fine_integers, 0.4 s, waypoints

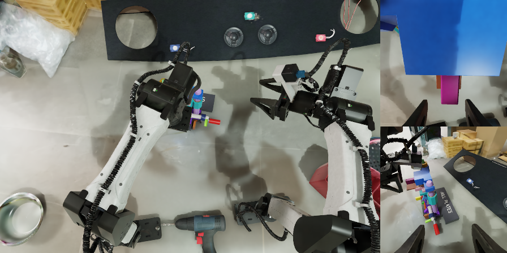R 329 -213 297, 57 74 -35, 79 -62 -1, 59. L 311 32 210, 17 -3 -99, -34 -94 -3, 47. Camera 87 17 829, 30 -5 -95, -15 -99 0
32899,-21283,29672,-20112,-9666,-13843,5910,31053,3249,20954,-30824,5366,-2706,4715

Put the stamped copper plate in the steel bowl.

32899,-21282,29671,-20112,-9666,-13843,6014,32934,2461,20112,-30980,5510,-2731,4774
